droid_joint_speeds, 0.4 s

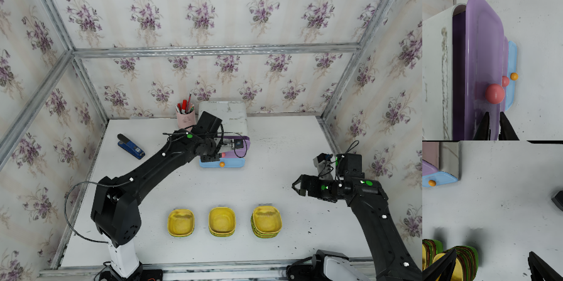R joints -11 59 49 -53 -21 3, 247 -290 153, 48 27 -83, -6 -94 -34, 90. L joints -37 103 96 -41 -3 57, 393 16 203, 53 -34 -77, -84 -6 -55, 13. Camera -129 51 877, 64 -2 -77, -3 -100 0

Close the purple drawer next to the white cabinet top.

[0.00, 0.00, 0.00, 0.00, 0.00, 0.00, 0.04, 0.06, 0.14, 0.18, 0.00, 0.01, 0.01, 0.86]
